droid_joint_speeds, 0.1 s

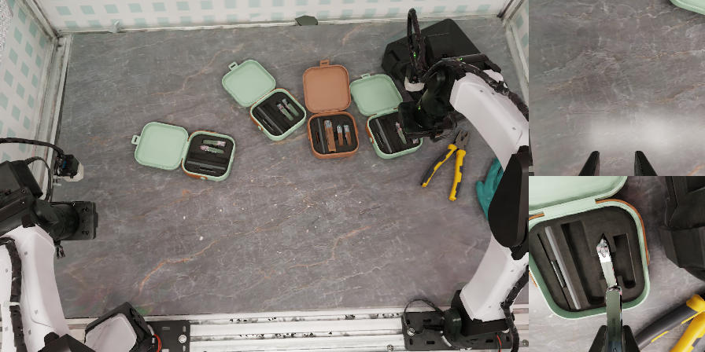R joints 7 111 89 -61 2 3, 390 -267 73, 10 -3 -99, 6 -100 4, 11. L joints 29 67 47 -54 10 29, 217 393 101, 34 -1 -94, -1 -100 0, 27. Camera -20 47 880, 37 1 -93, -3 -100 -2

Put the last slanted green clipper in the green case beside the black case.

[-0.07, 0.12, 0.07, 0.02, -0.06, -0.28, 0.96, 0.00, 0.00, 0.00, 0.00, 0.00, 0.00, 0.69]
